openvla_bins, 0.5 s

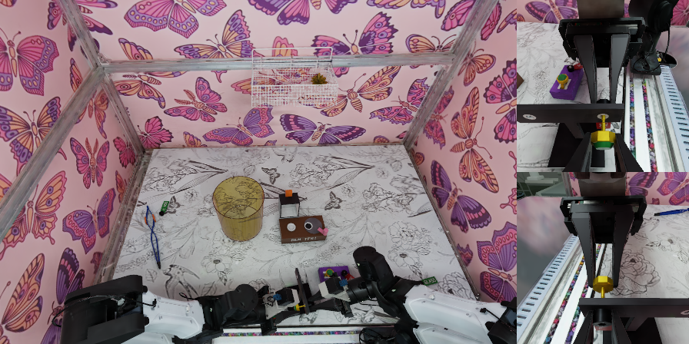R 142 346 736, -92 36 15, -19 -75 64, 15. L 92 355 732, 91 11 39, 18 76 -62, 21. Camera 887, -2 -64 -77

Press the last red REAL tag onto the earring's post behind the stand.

126 128 128 127 128 128 23 131 128 128 129 128 128 30
